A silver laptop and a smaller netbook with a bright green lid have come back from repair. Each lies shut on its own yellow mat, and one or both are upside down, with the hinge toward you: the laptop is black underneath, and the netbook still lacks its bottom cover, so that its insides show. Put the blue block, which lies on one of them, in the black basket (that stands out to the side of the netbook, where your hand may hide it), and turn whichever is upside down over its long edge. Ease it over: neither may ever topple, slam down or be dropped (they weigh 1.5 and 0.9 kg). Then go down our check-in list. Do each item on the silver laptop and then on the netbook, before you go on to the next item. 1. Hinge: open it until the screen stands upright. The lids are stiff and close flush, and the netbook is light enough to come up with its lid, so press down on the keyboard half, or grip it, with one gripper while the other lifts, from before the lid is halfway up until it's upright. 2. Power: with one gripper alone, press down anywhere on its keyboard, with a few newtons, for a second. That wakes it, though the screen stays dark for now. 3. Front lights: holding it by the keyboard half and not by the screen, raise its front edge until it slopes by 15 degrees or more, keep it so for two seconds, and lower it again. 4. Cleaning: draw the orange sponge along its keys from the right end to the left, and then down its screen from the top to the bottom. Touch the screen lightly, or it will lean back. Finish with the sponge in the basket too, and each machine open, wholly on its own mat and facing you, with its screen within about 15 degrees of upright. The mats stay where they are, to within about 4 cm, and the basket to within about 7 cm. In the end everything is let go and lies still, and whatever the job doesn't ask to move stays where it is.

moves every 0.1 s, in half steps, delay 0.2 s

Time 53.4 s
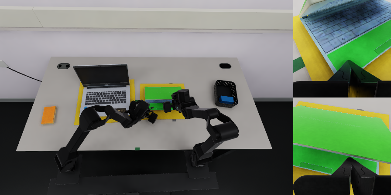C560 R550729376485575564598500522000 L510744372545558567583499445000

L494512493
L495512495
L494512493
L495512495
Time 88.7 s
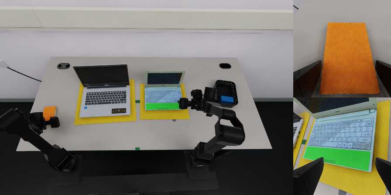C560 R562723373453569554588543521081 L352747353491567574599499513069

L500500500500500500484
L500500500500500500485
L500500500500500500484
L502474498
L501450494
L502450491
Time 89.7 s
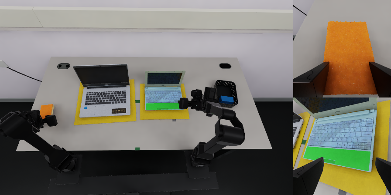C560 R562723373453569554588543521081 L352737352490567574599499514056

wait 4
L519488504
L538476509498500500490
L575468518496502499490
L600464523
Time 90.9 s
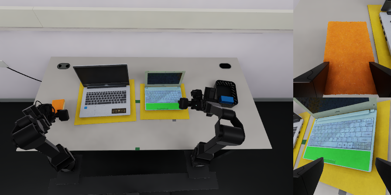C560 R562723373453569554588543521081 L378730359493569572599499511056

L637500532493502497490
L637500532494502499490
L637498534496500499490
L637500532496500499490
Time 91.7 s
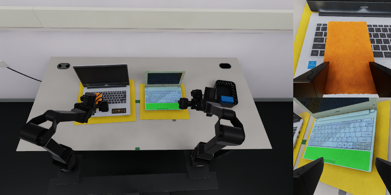C560 R562723373453569554588543521081 L433730372494574567600500509056

L628502529494500499490
L622506528
L597514523498502498490
L575518518
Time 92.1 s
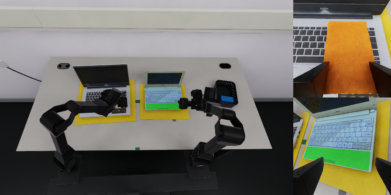C560 R562723373453569554588543521081 L459731379495577564600500508056

L545518511496500499490
L530510506
L513506502
L504502501
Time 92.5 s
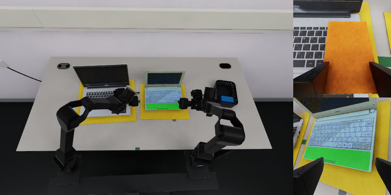C560 R562723373453569554588543521081 L470734381496578563600499508056

hold
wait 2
L499518506
L499536515502500500490
L498538513
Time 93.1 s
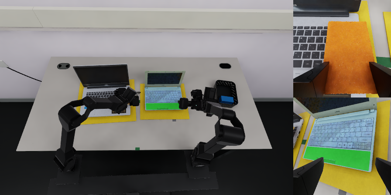C560 R562723373453569554588543521081 L471736382496578562600499508056

L499530506
L489518498
L475510497
L452504495
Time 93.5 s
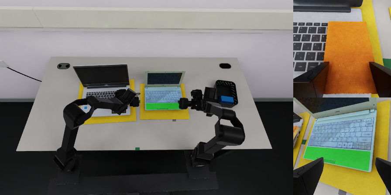C560 R562723373453569554588543521081 L470742383496577563600499508056

L438504496
L425506495
L419504492
L413504491
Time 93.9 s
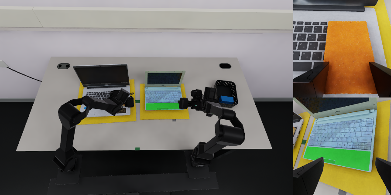C560 R562723373453569554588543521081 L459742383496577564600498508056

L413504491500502502490
L413506493
L415504493
L414504491
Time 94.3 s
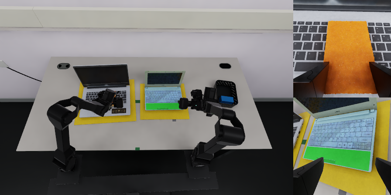C560 R562723373453569554588543521081 L442742381496577564600498507056

L414504491
L415504493
L415504493
L419504492498500502490
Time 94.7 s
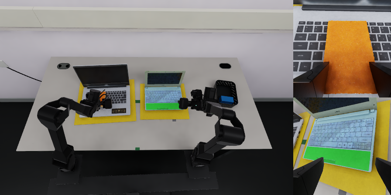C560 R562723373453569554588543521081 L425742380497577564600498507056

L423504491
L442502493
L458502494
L477502497
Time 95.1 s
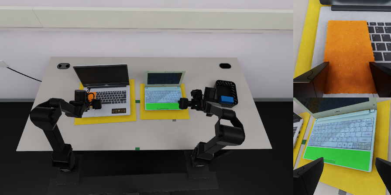C560 R562723373453569554588543521081 L410742379496577564600499508056

L485502497
L495490497
L504478497
L508468498
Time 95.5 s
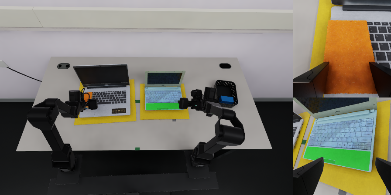C560 R562723373453569554588543521081 L406742379496577564600499508056

L508466500
L520448506
L531430512504500501490
L551404522506500501490
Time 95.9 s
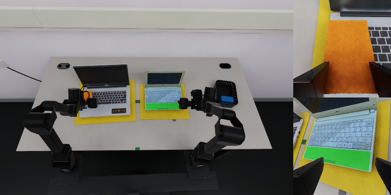C560 R562723373453569554588543521081 L408735379496577563600499507056

L563390528508500500490
L569382531508500500490
L569382531508500500490
L561392529506500499490
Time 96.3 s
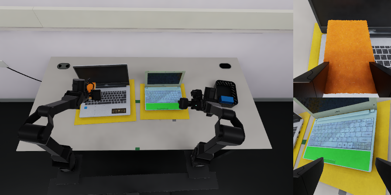C560 R562723373453569554588543521081 L420714385496574567600499507056

L554404526506500499490
L531440533
L517468542
L502490538
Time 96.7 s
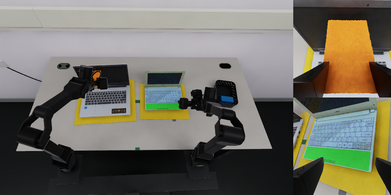C560 R562723373453569554588543521081 L431696391496571570600498507056

L502498528
L499508516
L500518508
L500536502
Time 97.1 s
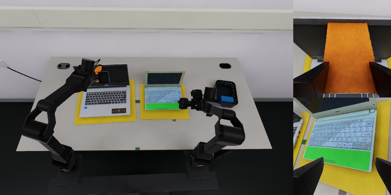C560 R562723373453569554588543521081 L431695398496572570600498507056

L502552500
L500562500
L500566498
L502570498
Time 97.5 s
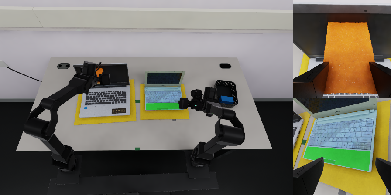C560 R562723373453569554588543521081 L431704398496572570600498507056

L500568500
L500568498
L500568498
L502570498
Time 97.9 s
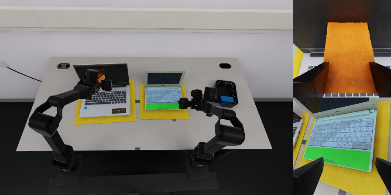C560 R562723373453569554588543521081 L431717397496571570600498507056

L500568498
L498566498
L500564498
L500552498
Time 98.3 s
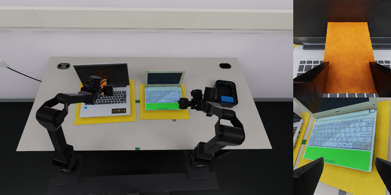C560 R562723373453569554588543521081 L431731397496572570600499507056

L500538500
L502524500
L500514498
L500502478
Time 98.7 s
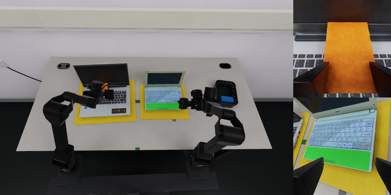C560 R562723373453569554588543521081 L431739396496572570600499507056

L503492456
L514488446500508500490
L525482450500518500490
R485498499504492497500 L544478454500536502490
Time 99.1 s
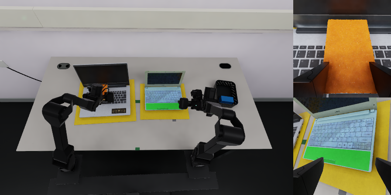C560 R562723373453569554588543521081 L432738389497572570600499506056

R473494497507482496500 L559474458500550502490
R452490493511466494500 L567474458500556500490
R439486492515454493500 L567472460500556500490
R427484492519448492500 L569472458500556502490
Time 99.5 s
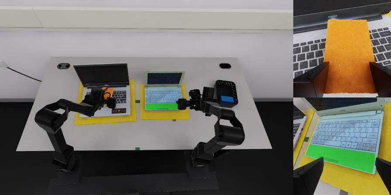C560 R558722372448568552586540532081 L443733381518571568597499476056

R425484493519446494500 L569472458500558502490
R425484493519446492500 L570474461500558500490
R427484492521446492500 L573476465500556500490
R424486489519446492500 L576478470502556500490
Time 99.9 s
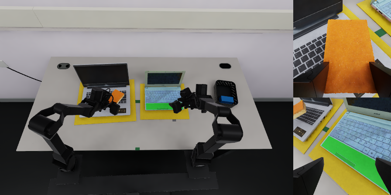C560 R543719370434565538568531567081 L456728374542572555580499440056

R425486491519446492500 L576482472502556500490
R427484490519446494500 L577484476502558500490
R427484490521446494500 L577488478500558502490
R429486490519446492500 L578490480500554502490
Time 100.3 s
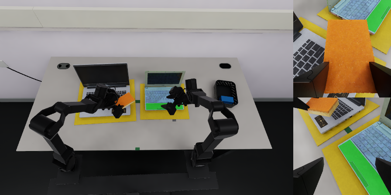C560 R528716368426564519539517591081 L471724368561571536552499414056

R431486491519448492500 L574490483500552500490
R443488491515458495500 L561492488502542500490
R454490495513466495500 L547494491502534500490
R471494498507478496500 L531496494500522500490
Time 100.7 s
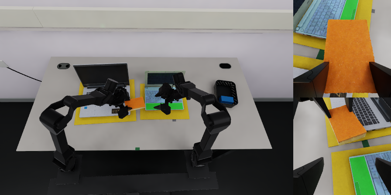C560 R515714366425566501505504600081 L485723365569571512518499402056

R481496498504486499500 L519496494498514500490
R492500500 L509498496500506500490
hold
hold
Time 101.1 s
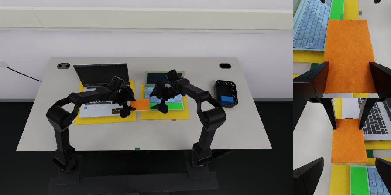C560 R510713366426567495494501600081 L490722364570571504508499400056

hold
hold
R482514502
R464530501502498500500
R455538499
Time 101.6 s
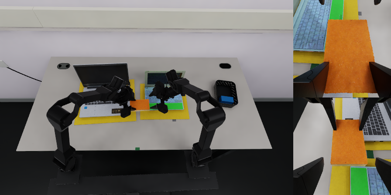C560 R509714366426567495493501600081 L490722364570571504507499400056

R457540499
R465532499
R475524499
R487512498500500500460
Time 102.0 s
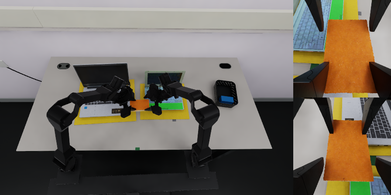C560 R501721366426567494493500600081 L490722364570571504507499400056

R498504498500500500460
R502502498500500500473
R502500502500502500485
R502500502500502500485
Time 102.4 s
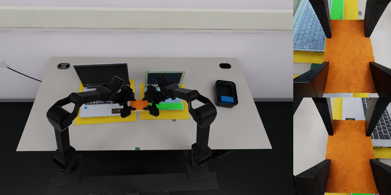C560 R499723365426567494492500600057 L490722364570571505508499400056

R500500500500500500485
L500500500500500500524
L498500502500500500524
L500500500500500500519
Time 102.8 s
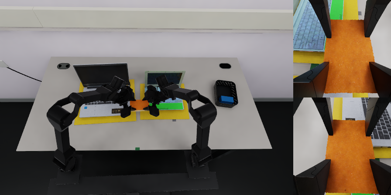C560 R499723365426567494493500600057 L490722364570571504507499400060

hold
hold
hold
hold
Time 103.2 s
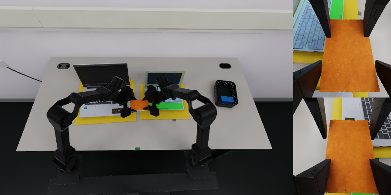C560 R500723366426567495493500600057 L490722364570571504507499400079

L484484499
L467470498
R523498502 L440452498500490500500
R544496503 L424448495500480500500
R571496508500510498490 L413458495500462500500
R584498512500522498490 L409476496500448500500
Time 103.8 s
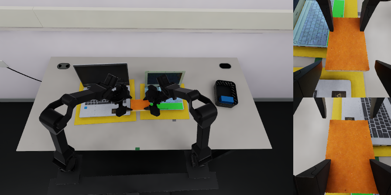C560 R504722366426567495493501600057 L480714364570571509513499401079

R581506516498540498490 L411482495500442500500
R569514521495550497490 L412480497500442498500
R566512521495556497490 L410480498500442498500
R567510521495558497490 L409482496500440498500
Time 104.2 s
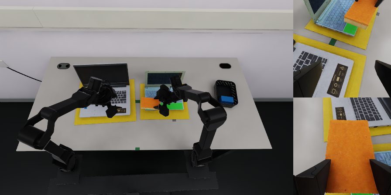C560 R519723369428568511517502599057 L462709363562571534549499413079

R567508521495558497490 L411482495502442500500
R568506523495558497490 L415480495502444500500
R567504521495556497490 L428482496500454500500
R569504521495556497490 L442486495500464498500
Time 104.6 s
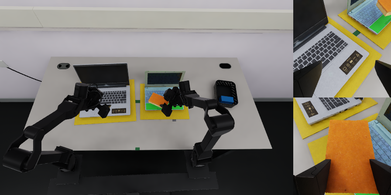C560 R532725373440571536554503584056 L444705362543571556579500439079

R569506521494558499490 L463492497500476500500
R569506521496558499490 L477496498500484500500
R567512519495556497490 L490498500500494500500
R567516519495556497490 L496498501
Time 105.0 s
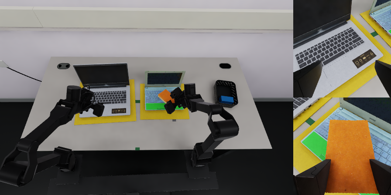C560 R546726378460574554583504556056 L436703361532571563589500455079

R560522516496556499490
R558528517496554499490
R547528513496544499490
R537522511498536498490
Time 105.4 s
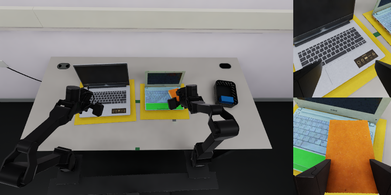C560 R558730382485577562598502521056 L435703361531571563590499456079

R524514507500524498490
R515510503500514498490
R507504503
hold
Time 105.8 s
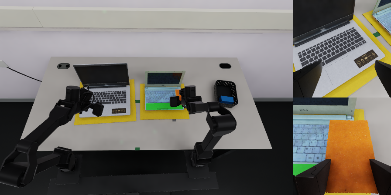C560 R564733383499578563600500503056 L435703361531571563590499456079

hold
hold
R500518510498500500490
R500536520
R499536516498500500490
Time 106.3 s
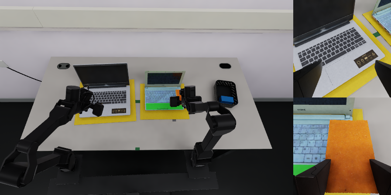C560 R564735384499578563600500503056 L435703361532571563590499456079

R500530508
R488520502
R480512500
R459504500
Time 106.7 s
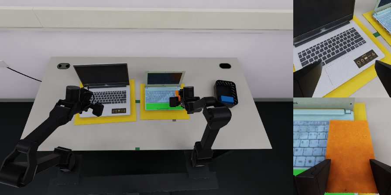C560 R564741386499578562600500502056 L435703361532571563590499456079

R449502498
R430502496
R420504496498500500490
R414502497
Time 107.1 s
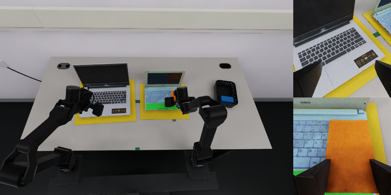C560 R554741386499578563600499502056 L435703361532571563590499456079

R416504497498500502490
R416502497
R416502497
R415502495
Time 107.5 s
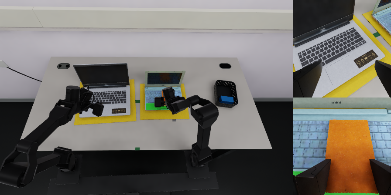C560 R537741386499578563600500502056 L435703361532571563590499456079

R415502495
R417504494498500500490
R418504496
R432502497
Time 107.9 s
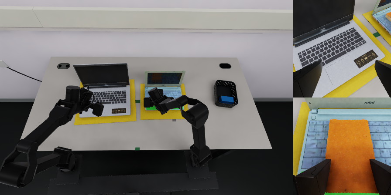C560 R521742385500578563600499502056 L435703361532571563590499456079

R446502497
R462504495
R473502499
R487494498
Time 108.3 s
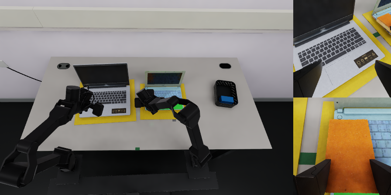C560 R509742385500578563600499502056 L435703361532571563590499456079

R500488498
R504480497
R506474499
R512462500
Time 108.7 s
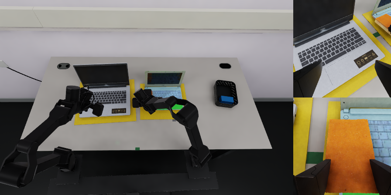C560 R508740385500578562600499502057 L435703361532571563590499456079

R516454501
R540430508504500501490
R560412514508500500490
R577402517510500500490
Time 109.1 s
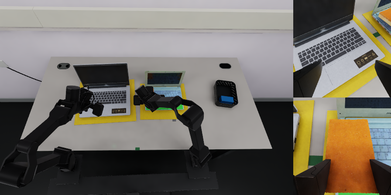C560 R512731385499578563600499502057 L435703361532571563590499456079

R579400517508500498490
R567416519506500499490
R551430522506500499490
R526462529
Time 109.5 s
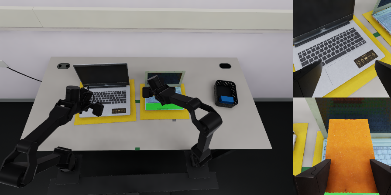C560 R526711390500574567600499501057 L435703361532571563590499456079

R509488537
R500500533
R499500525
R498512513
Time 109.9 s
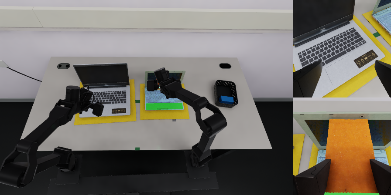C560 R529707396499573568600500501057 L435703361532571563590499456079

R499524504
R500544500
R500558500
R500566500
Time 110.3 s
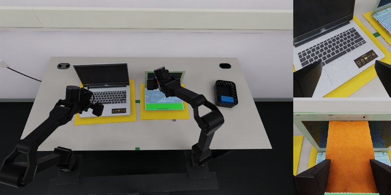C560 R529711398499573568600500502057 L435703361532571563590499456079

R500566500
R500568498
R498568498
R500568498
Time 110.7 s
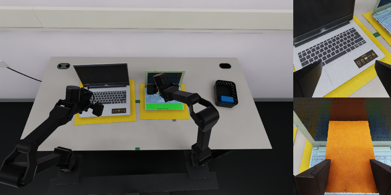C560 R529724398499573568600500502057 L435703361532571563590499456079

R500564500
R500550502
R502540500
R502522500
